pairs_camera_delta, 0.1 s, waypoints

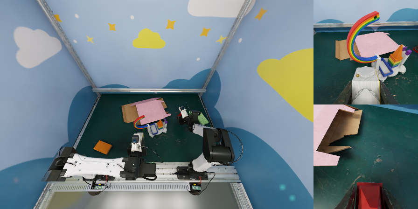R 203 107 868, -34 -20 92, 91 -31 27, 38. L -106 210 590, -1 -54 84, 100 1 2, 38. Camera 800, 2 -63 -78

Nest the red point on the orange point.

R: position x=-48 y=-25 z=-110 rotation rx=-0.7 ry=-0.5 rz=+0.0 grip=-6 | L: position x=+1 y=+0 z=-1 rotation rx=-0.1 ry=+0.5 rz=+0.0 grip=-38
